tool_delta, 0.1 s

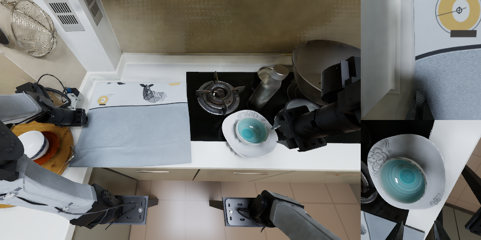R 282 391 161, -5 98 19, 24 20 -95, 36. L -423 538 297, -1 92 40, 100 1 1, 9. Camera 554, -1 88 48, 100 1 0

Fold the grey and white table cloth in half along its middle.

R500500500500500500500 L498503494499498500491
